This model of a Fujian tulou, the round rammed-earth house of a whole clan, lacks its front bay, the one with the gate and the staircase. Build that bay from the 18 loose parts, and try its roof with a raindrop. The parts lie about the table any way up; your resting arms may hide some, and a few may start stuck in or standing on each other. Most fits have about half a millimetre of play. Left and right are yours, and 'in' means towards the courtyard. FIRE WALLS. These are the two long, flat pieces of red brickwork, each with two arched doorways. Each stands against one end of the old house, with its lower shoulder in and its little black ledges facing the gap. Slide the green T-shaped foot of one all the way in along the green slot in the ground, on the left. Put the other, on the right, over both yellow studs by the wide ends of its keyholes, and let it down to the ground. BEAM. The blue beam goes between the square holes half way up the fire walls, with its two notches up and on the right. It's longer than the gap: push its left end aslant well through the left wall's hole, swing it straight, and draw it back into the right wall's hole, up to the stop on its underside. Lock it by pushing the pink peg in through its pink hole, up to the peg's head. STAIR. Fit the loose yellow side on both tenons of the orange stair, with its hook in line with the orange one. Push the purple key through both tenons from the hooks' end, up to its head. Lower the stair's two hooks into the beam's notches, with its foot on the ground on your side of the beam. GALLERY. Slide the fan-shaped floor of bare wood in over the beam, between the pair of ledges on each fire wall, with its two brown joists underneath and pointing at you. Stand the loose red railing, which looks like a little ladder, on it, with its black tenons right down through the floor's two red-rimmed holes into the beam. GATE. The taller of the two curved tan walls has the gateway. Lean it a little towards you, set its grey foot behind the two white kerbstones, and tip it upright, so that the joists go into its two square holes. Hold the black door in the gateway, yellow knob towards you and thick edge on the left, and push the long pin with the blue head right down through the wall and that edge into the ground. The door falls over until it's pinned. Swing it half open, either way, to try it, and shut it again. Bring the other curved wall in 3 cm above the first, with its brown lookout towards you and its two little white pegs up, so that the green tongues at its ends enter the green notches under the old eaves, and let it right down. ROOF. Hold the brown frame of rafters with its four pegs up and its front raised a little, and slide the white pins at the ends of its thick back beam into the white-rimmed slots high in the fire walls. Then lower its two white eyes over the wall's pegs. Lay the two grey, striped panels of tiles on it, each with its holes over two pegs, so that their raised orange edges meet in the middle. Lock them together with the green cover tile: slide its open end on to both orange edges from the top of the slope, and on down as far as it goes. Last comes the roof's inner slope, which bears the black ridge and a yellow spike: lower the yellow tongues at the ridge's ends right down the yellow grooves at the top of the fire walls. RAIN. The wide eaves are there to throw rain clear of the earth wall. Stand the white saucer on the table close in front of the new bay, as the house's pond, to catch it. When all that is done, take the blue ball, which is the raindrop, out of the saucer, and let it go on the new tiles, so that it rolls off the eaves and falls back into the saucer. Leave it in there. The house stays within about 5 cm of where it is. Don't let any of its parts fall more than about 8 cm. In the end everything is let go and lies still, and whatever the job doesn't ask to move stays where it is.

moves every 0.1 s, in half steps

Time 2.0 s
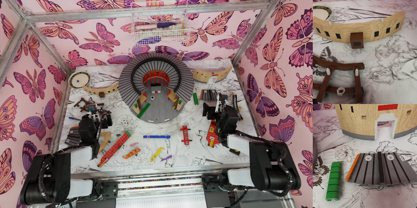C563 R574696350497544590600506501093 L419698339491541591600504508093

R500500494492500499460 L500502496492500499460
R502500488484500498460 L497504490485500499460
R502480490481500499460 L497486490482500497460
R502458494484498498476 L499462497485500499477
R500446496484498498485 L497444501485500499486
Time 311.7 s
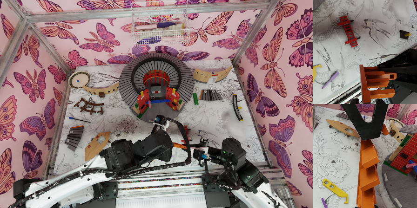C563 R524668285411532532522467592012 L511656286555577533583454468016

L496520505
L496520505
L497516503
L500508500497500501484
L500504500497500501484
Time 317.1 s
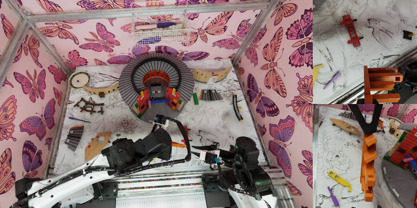C563 R533666282411532532521468592018 L510658287554578532584454470006

hold
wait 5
L473490492499502504495
L446478484495504509495
L448476485495504507495
R492510504501494496500 L437456485497506503495
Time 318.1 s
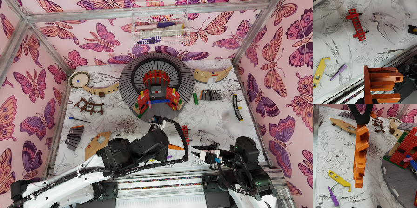C563 R533666282411532532521468592018 L506657285551580530585457470006

R486514508505490493500 L428448488
R483518511508486490500 L421446488499506504495
R475524514507482488500 L418440486499506502495
R473528515507480486500 L418440484499506502495
R468532516507478486500 L417444482497506503495
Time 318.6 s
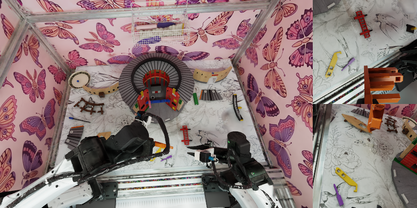C563 R529670282410538520507468595018 L493645284552580530585456470006

R479522516509486488500 L438464483497506503495
R475524514509484488525 L443462487499506502495
R472528513507478488525 L443458492500504500495
R468532511503476486515 L444448496501502496495
R465536515504474484500 L439440496505500493495
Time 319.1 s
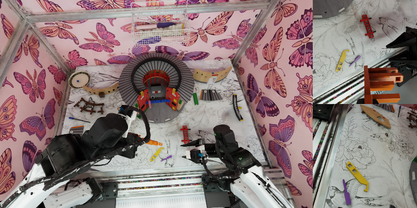C563 R524679282412547504490473596043 L482635285552579532585455471006

R458532514508468484500 L436438495504500495495
R466514517511476489500 L452460493
R466520517511476489500 L473480488
R462526516509472486500 L490506486497508503495
R453538512504464482500 L496508488497506501495
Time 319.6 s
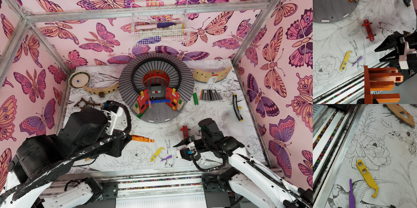C563 R517686283418555486469478593043 L476628286553578534584454472006

R453550512501460479500 L496504492
R457556507500460477500 L498502495
R458552504500458477500 L498502495
R459552502498456476500 L498504495
R464556499495458474500 L497504497
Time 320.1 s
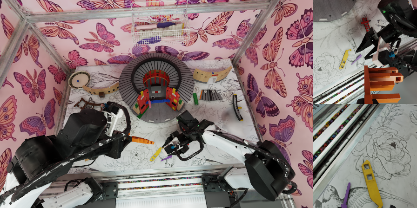C563 R506697285433565464444487582043 L476628284554578532584454470006

R481542495497470480500
R484534492496476483500
R488528493496480483500
R482530497495480485500
R487528495495484485500
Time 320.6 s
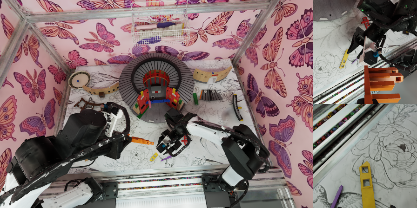C563 R501703287443568454432492573043 L475628284554578532584454470006

R492524493495486485500
R495520492494488487500
R494520493494488487500
R496522492494488487500
R495522492494488487500
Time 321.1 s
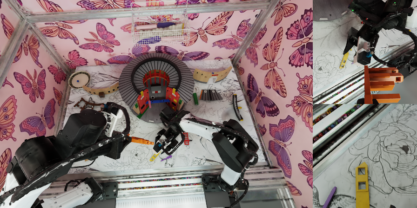C563 R498705287448570450427494568043 L475629284554578532584454470006

R497520490494490487500
R502516490494492487500
R507514488495494490500
R507512488495496490500
R507510488495496490500
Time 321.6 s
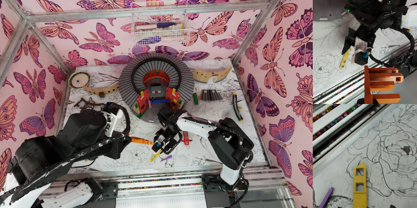C563 R497706288450570449425495566043 L475629284554578532584454470006

R507510488495496490500
R507510488495496490500
R505510491496498492500
R504506495498500495500
R503502499
